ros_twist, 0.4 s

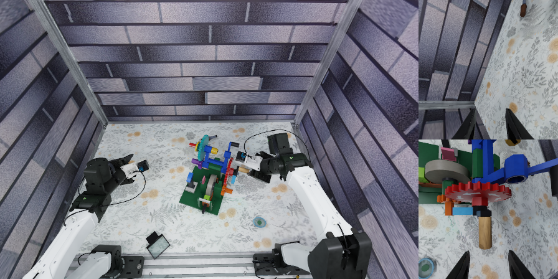R 299 -213 207, 42 37 -83, 89 -33 30, 46. L 330 259 230, 89 -23 -39, -45 -34 -83, 36. Camera -115 -36 903, 63 -1 -78, -2 -100 0

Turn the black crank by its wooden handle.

right_twist: {linear: {x: 0.001, y: -0.001, z: 0.000}, angular: {x: 0.00, y: 0.01, z: 0.01}}
right_gripper: {position: 0.047}
left_twist: {linear: {x: 0.002, y: 0.007, z: 0.017}, angular: {x: 0.00, y: -0.03, z: 0.01}}
left_gripper: {position: 0.037}
